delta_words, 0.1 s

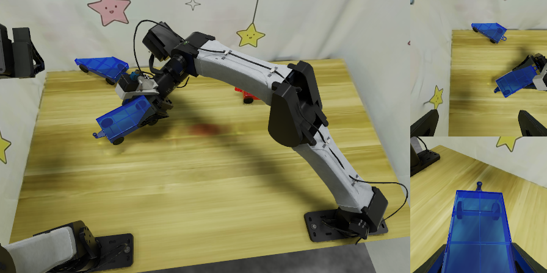R -149 540 336, -70 54 -47, -60 -9 80, 71. L -296 317 279, -4 86 50, 99 -2 12, 92. Camera 631, 5 89 45, 100 -6 0

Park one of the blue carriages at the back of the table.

R right 4 up 4 away 4 cw 4 close 41 L right 0
